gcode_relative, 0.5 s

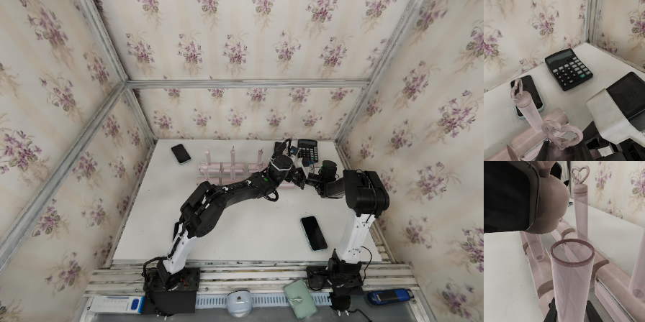R 421 -180 102, 40 91 -14, 90 -42 -11, 20. L 415 -173 193, 76 -54 -36, -61 -79 -9, 21. Camera -133 56 875, 63 -2 -77, -2 -100 1

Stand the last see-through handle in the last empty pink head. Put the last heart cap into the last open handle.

T1 G91 G1 X-1.9 Y0.2 Z0.9 A-0.3 B-3.2 C0.0 S13.9
T2 G91 G1 X0.0 Y0.0 Z0.0 A0.0 B0.0 C0.0 S15.3
